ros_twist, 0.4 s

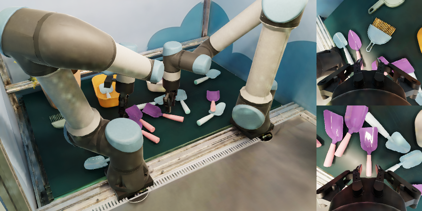R 230 -13 73, 0 0 -100, 62 -78 0, 46. L 246 217 98, -14 23 -96, 86 -45 -23, 46. Camera -633 538 830, 70 -40 -59, -49 -87 0

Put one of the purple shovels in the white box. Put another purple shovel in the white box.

right_twist: {linear: {x: -0.001, y: 0.000, z: -0.001}, angular: {x: 0.00, y: 0.01, z: 0.00}}
right_gripper: {position: 0.046}
left_twist: {linear: {x: -0.037, y: 0.006, z: -0.024}, angular: {x: 0.03, y: 0.02, z: 0.18}}
left_gripper: {position: 0.046}
